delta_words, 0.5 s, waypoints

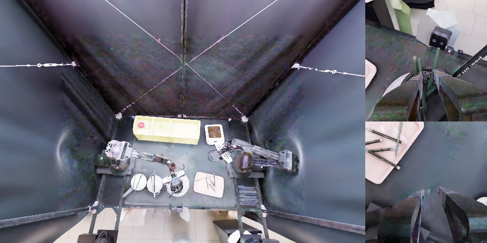R 249 1031 222, -32 93 -18, -49 0 87, 16. L -13 1111 29, 30 61 -74, -92 -4 -40, 13. Camera 1248, 2 90 44, 100 -2 0

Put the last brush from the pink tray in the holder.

R right 0 tipaway 0 open 1 L left 1 up 20 away 14 ccw 2 tipleft 1 close 1
